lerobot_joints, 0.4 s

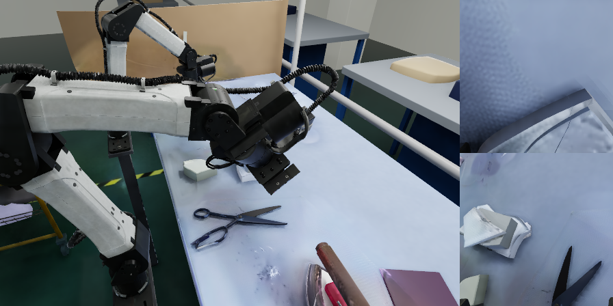R joints -9 70 61 -45 -35 -5, 319 -252 215, 56 49 -66, 28 -87 -41, 94. L joints 13 102 60 -43 -5 -41, 306 384 17, 7 11 -99, 81 -59 -1, 94. Camera 81 -664 570, 28 76 -59, 94 -34 0
{"right_j1.pos": -8.8, "right_j2.pos": 70.4, "right_j3.pos": 61.1, "right_j4.pos": -44.7, "right_j5.pos": -34.9, "right_j6.pos": -5.1, "right_grip.pos": 100, "left_j1.pos": 12.8, "left_j2.pos": 101.7, "left_j3.pos": 59.7, "left_j4.pos": -43.0, "left_j5.pos": -5.0, "left_j6.pos": -41.3, "left_grip.pos": 100}

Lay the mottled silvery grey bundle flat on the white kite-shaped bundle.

{"right_j1.pos": -8.8, "right_j2.pos": 70.4, "right_j3.pos": 61.1, "right_j4.pos": -44.7, "right_j5.pos": -34.9, "right_j6.pos": -5.1, "right_grip.pos": 100, "left_j1.pos": 12.2, "left_j2.pos": 99.9, "left_j3.pos": 56.8, "left_j4.pos": -42.1, "left_j5.pos": -5.3, "left_j6.pos": -45.0, "left_grip.pos": 100}
